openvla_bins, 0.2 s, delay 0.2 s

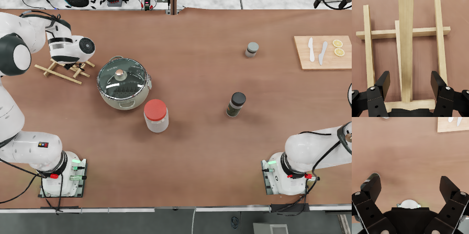R 567 -412 888, -1 39 92, 100 7 -2, 88. L -573 -302 1299, -55 0 83, 50 -79 34, 65. Camera 1148, 0 -39 -92

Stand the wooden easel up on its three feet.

128 128 128 128 128 128 255 128 128 129 128 129 128 76
